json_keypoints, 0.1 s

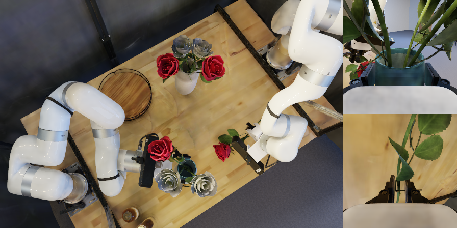R -210 -199 77, 43 -15 -89, 89 22 39, 18. L -204 123 183, -65 -76 -3, -76 65 0, 78. Camera -252 230 1258, 23 -15 -96, -55 -84 0
{"right": {"points": [-260.9, -180.7, 184.1, -226.6, -202.8, 69.7, -193.1, -194.5, 84.3]}, "left": {"points": [-125.4, 213.3, 187.1, -240.9, 154.6, 183.5, -166.9, 90.6, 183.1]}}

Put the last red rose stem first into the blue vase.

{"right": {"points": [-261.2, -177.0, 189.0, -221.8, -195.7, 76.8, -203.7, -191.5, 84.2]}, "left": {"points": [-125.5, 213.3, 187.0, -236.7, 150.9, 183.4, -171.3, 94.3, 183.1]}}
